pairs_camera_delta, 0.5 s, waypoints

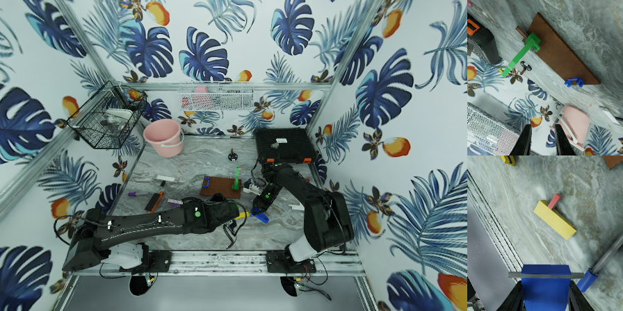R 107 253 713, -43 79 44, 53 -17 83, 44. L -65 182 667, 8 -18 98, -75 64 18, 25. Camera 808, 0 -63 -78

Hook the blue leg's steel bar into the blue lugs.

R: position x=-61 y=-42 z=+12 rotation rx=-5.9 ry=+6.9 rz=+16.0 grip=-44 | L: position x=-5 y=-5 z=-2 rotation rx=+1.5 ry=-1.0 rz=-0.5 grip=+1
